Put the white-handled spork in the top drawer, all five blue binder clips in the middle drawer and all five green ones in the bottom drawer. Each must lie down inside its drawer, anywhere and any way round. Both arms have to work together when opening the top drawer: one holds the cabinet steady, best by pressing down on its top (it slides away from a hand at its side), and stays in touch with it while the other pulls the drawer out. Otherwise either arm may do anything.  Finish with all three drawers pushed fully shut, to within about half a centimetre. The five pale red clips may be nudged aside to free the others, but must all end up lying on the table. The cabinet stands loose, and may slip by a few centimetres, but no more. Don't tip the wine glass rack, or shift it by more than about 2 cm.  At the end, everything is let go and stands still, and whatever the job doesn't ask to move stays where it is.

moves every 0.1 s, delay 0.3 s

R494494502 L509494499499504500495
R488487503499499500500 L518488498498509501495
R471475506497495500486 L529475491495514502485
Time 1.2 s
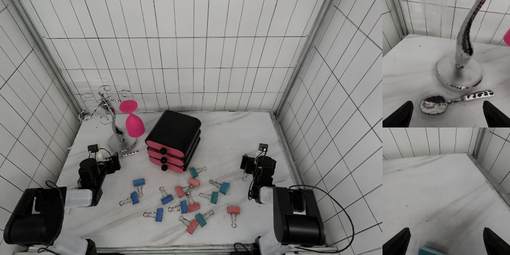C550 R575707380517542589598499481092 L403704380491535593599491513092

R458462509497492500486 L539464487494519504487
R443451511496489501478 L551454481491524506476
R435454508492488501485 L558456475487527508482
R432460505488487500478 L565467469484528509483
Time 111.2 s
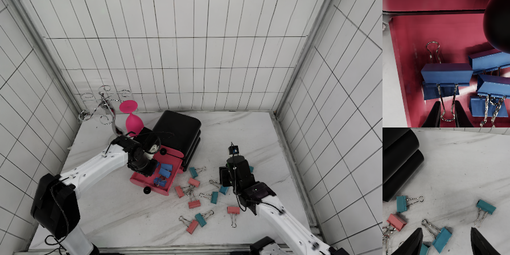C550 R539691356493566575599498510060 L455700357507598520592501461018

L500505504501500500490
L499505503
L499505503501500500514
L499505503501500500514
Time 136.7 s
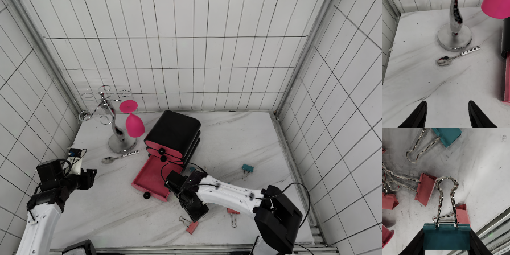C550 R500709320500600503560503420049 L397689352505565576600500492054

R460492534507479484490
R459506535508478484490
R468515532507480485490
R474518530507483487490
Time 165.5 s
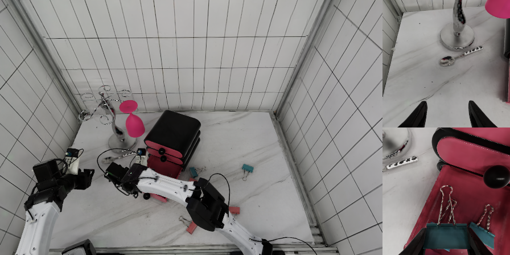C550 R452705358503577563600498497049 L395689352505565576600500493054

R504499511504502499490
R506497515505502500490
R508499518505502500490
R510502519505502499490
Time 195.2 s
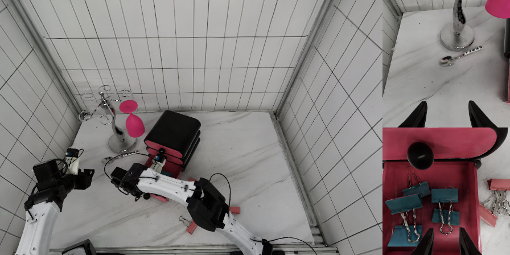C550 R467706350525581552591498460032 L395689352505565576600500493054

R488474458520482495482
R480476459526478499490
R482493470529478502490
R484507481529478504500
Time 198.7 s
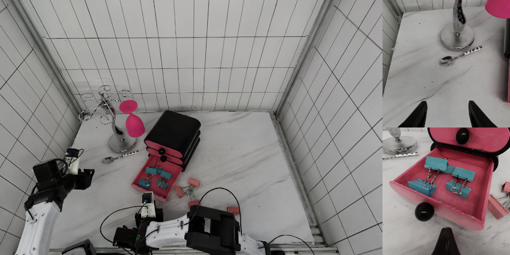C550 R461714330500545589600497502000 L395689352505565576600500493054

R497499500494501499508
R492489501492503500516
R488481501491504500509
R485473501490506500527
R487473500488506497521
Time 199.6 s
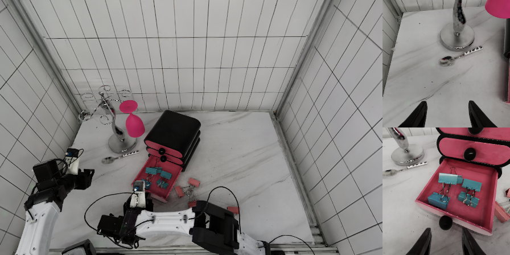C550 R453698332500554584600505497043 L395689352505565576600500493054

R514529549483505490505
R513538562483504492500
R511542561483503494500
R506542555485501496500
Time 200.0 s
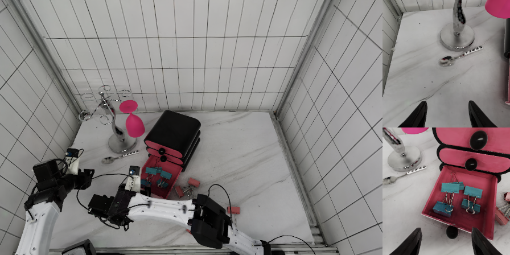C550 R451693341506563577599503489063 L395689352505565576600500493054

R500535535488499497500
R497529520490497497500
R493522504492496497500
R493518497494496498500
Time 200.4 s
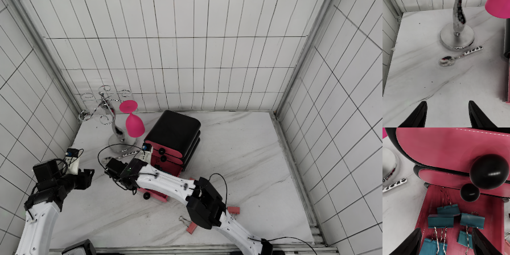C550 R458700364514572568598499480063 L395689352505565576600500493054

R494514496497498498500
R494511497500499499500
R495511498
R495511498
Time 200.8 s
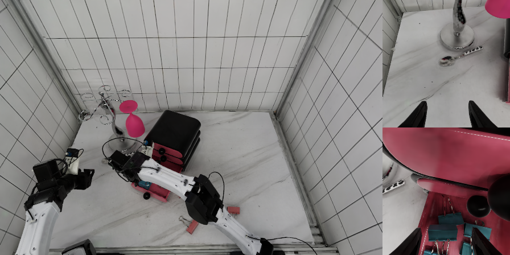C550 R457702368513575565598498482063 L395689352505565576600500493054

R496511498
R496511497
R496511497
R496511497
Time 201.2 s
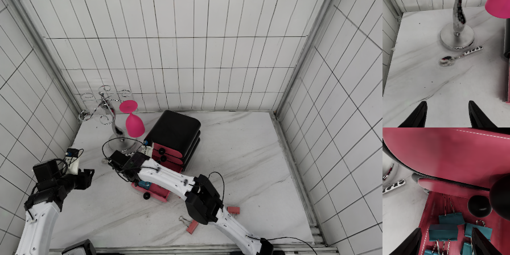C550 R457702368513575565598499482063 L395689352505565576600500493054

R496511497
R496511497
R496511497
R496511497
R497511498
R497511498
R498511499
R498511498
R496510499503501499500
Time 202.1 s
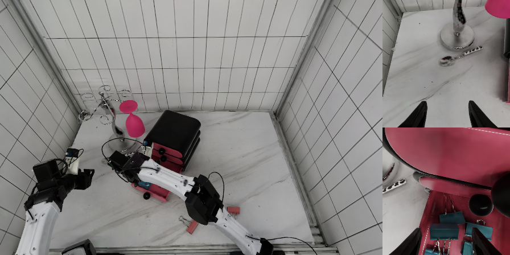C550 R456702368512575565598499482063 L395689352505565576600500493054

R495510500506501499500
R494516499507501499500
R493519497508501499500
R493520498508502500500
R493520500509502502500
R495520502507502502500
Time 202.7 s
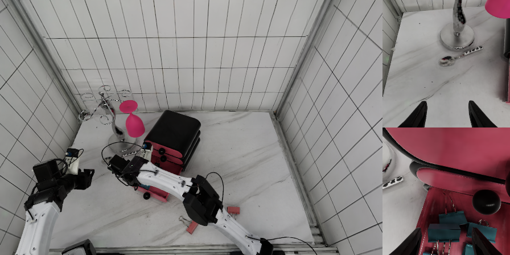C550 R456707367514573566598496483063 L395689352505565576600500493054

R497522502505502501500
R496511504505502502500
R496508503504502501500
R498508502503502500500
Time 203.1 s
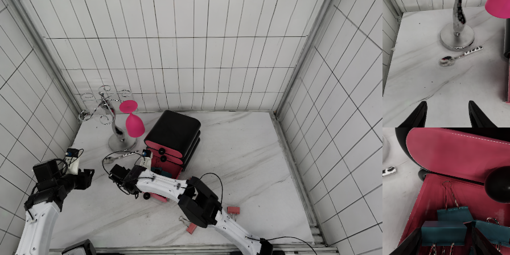C550 R456715366516570569598495483063 L395689352505565576600500493054

R500507502
R500507501
R499507501501501500500
R500508501501501500460
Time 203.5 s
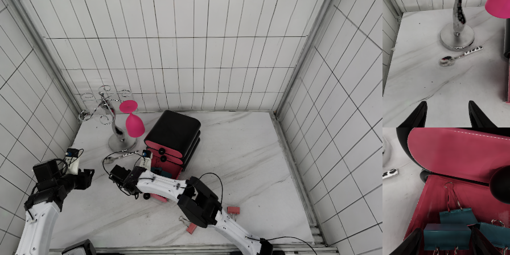C550 R455715367515569571598497483063 L395689352505565576600500493054

R500508501501501500460
R500508501500501499460
R501508500500501499460
R501508500500501499460
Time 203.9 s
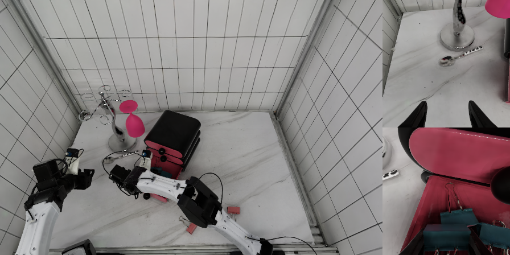C550 R455715367514569571598498482049 L395689352505565576600500493054

R500510494496501499490
R500512489491502499490
R498513486489504499490
R496514483488506500490
R499519482488507500490
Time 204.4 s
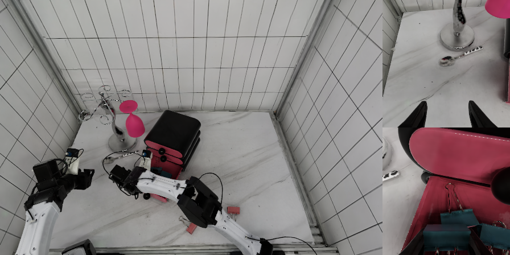C550 R455715367514569571598498482049 L395689352505565576600500493054

R503522480487508499490
R505522482489507499490
R504520486492507499490
R505517489494505499490
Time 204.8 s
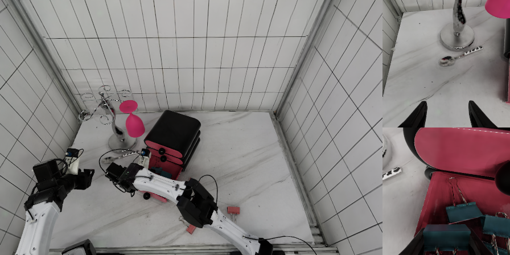C550 R452715365515575565598500478049 L395689352505565576600500493054

R503515493496503499490
R502514494496502499490
R502513495497502498490
R502513495497502498514
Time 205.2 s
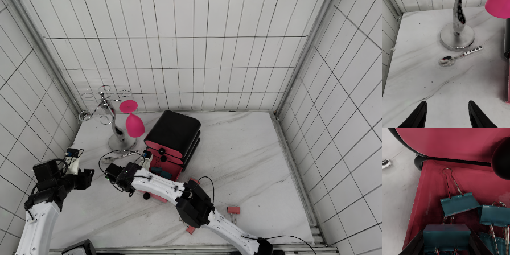C550 R453716362517578560596499473049 L395689352505565576600500493054

R502512496497501498511
R502513496497501498510
R501513496498501498500
R501513495497501498500
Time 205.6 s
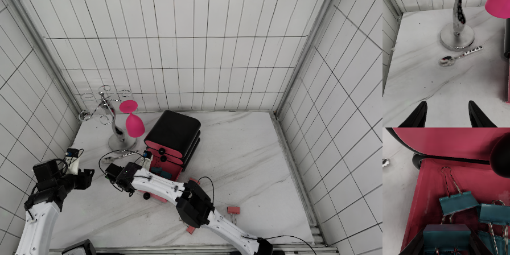C550 R453716362518579559596499472054 L395689352505565576600500493054

R502513496497501498500
R501504497499501500500
R501494499500501501500
R502486499501501502500
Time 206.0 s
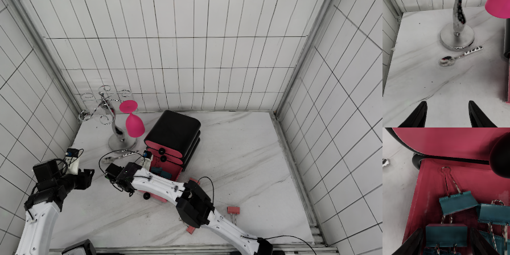C550 R453716362518579559596499472060 L395689352505565576600500493054

R502477499501501503500
R503466500502501505500
R502456500503501506500
R503460499503501506500
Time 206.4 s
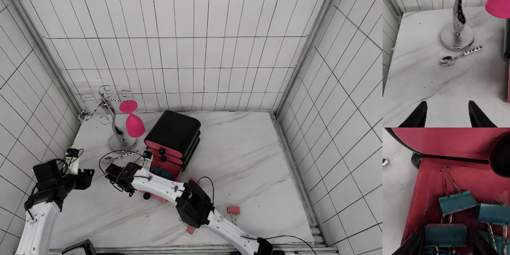C550 R453716362518579559596499472060 L395689352505565576600500493054

R504469499503500504500
R500477495506499503495
R495482491510498502495
R494480476514496500483
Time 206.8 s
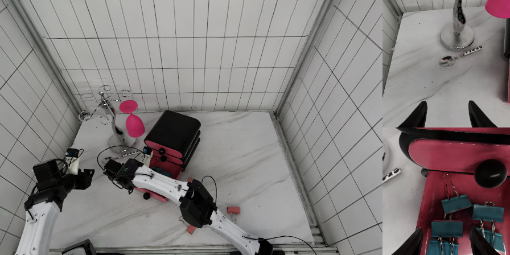C550 R453707362514578561596504472060 L395689352505565576600500493054

R494475460517493499485
R496467443521489499473
R497460436524488500480
R500466441525488501477
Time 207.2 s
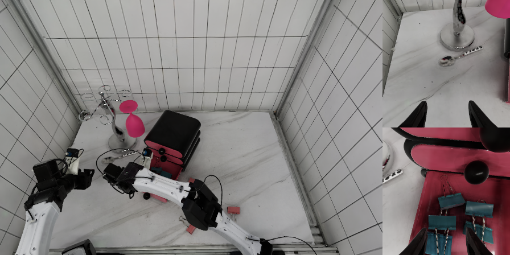C550 R455705357514574565597502476045 L395689352505565576600500493054

R501475448525490501486
R507501468521492500486
R508520483518494500494
R510532501514497501500
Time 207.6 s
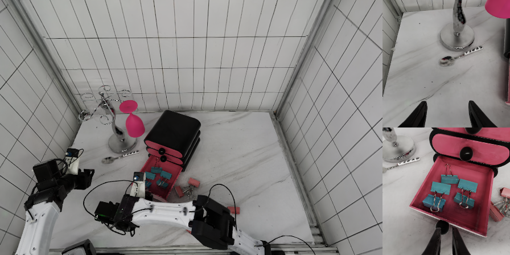C550 R455698333505560580600499495011 L395689352505565576600500493054

R505533511511498504500
R498520512508499506500
R495511512506500506500
R493502510505500505500
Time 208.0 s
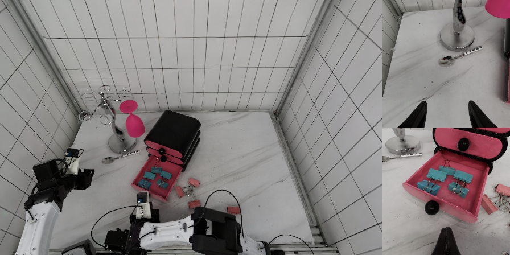C550 R460708326501549587600494503000 L395689352505565576600500493054

R496501507504500503500
R500505505502501500500
R501507504500501498500
R502506504
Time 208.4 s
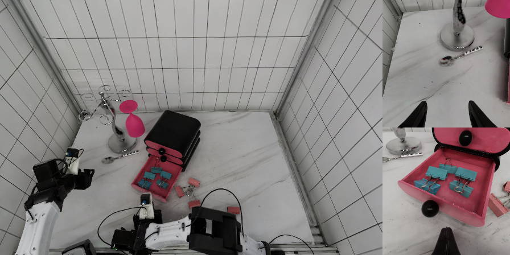C550 R460712328497546589600499504000 L395689352505565576600500493054

R502506503
R501506502
R501506502
R501506502
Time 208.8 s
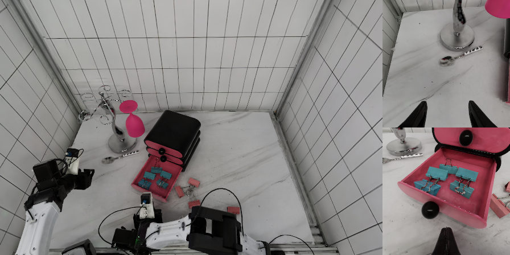C550 R460712329497545589600499504000 L395689352505565576600500493054

R501506502
R501506502
R501506502
R501506501
R500506501
R500506501
R500506501
R500506501
R501508504499501499500
R502510507
R503509511498500501500
R504509513497499502500
R506509514497499501500
R505504515498499502500
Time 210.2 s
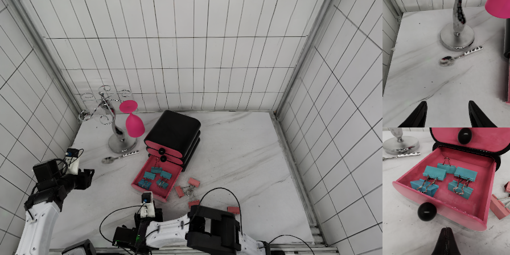C550 R461714331499545589600498502000 L395689352505565576600500493054

R504498518499498504500
R505495521499498504500
R509491528500498504500
R509487534500498505500
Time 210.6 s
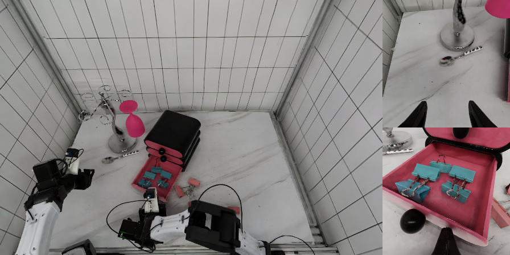C550 R464718336500547588600496502000 L395689352505565576600500493054

R510486537501498505500
R510486540501497505500
R509486540502496505500
R509485540502496506500
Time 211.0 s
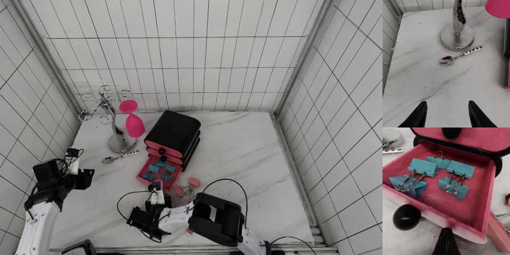C550 R469720345501548588600495501000 L395689352505565576600500493054

R507484539502496506500
R506484537502496506500
R504486532502496505500
R502487528502496505500
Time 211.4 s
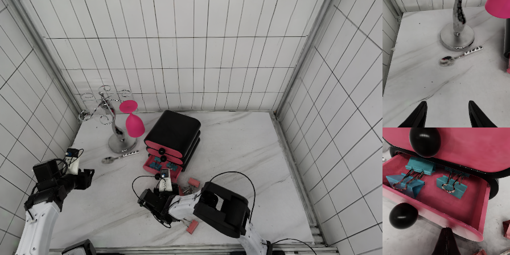C550 R476720358502548587600494501000 L395689352505565576600500493054

R499490520502496505500
R498494515502496504500
R496494510502496504500
R495495507501497504500
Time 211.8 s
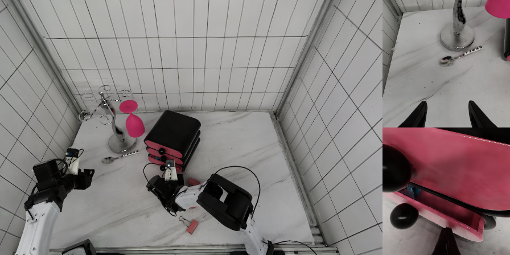C550 R480720368502549587600495501000 L395689352505565576600500493054

R494494505501497504500
R494493504502498505500
R494491504502499505500
R494490505502499506500
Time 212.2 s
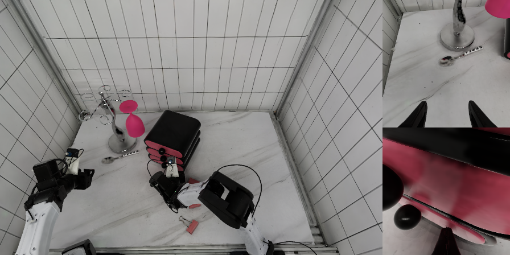C550 R481719371500549587600495503000 L395689352505565576600500493054

R491483492503501504500
R488475479505503503500
R484471471505503503500
R479467466505502505500
R484467477505503507514 L500500500500500500505
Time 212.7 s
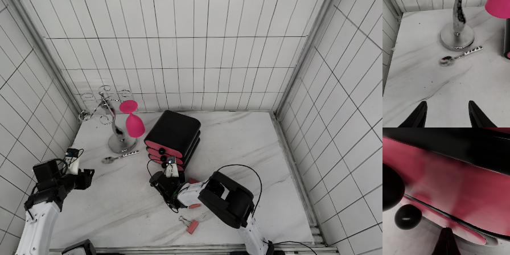C550 R481719370500549587600494503000 L395689352505565576600500493054

R493472488504504507507 L500500500500500500505
R497474492503504506514 L500500500500500500516
R496473490503504506509 L500500500500500500514
R491467486503503507526 L500500500500500500521
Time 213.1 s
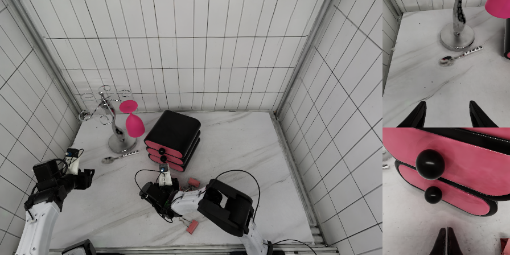C550 R475715360500547588600492505006 L395689352505565576600500493058

R486463481504502507520 L500500500500500500514
R486462478504501507529 L500500500500500500512
R489464478503502506520 L500500500500500500505
R491465479503502505529
